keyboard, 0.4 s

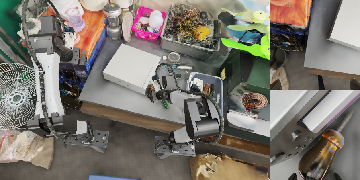R 121 859 424, -40 83 39, 88 24 40, 48. L -256 564 455, 4 87 48, 100 0 -8, 93. Camera 884, 2 88 47, 100 -2 0

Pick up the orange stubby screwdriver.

R> a1 f5 w3 x1
